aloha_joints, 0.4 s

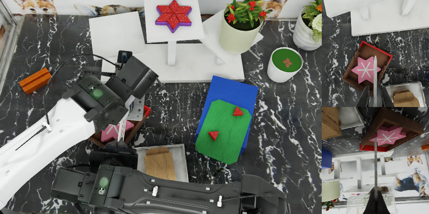R joints 79 121 104 -58 54 -102, 220 115 160, 82 0 -57, 6 99 8, 3. L joints -42 92 83 -58 -21 -32, 317 107 188, 51 4 -86, -6 -100 -8, 18. Camera -17 6 836, 44 1 -90, 2 -100 -1
[-0.740, 1.602, 1.447, -1.015, -0.373, -0.566, 0.19, 1.380, 2.107, 1.814, -1.016, 0.944, -1.787, 0.03]

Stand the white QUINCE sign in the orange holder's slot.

[-0.739, 1.602, 1.445, -1.013, -0.370, -0.563, 0.00, 1.380, 2.107, 1.814, -1.018, 0.943, -1.784, 0.44]
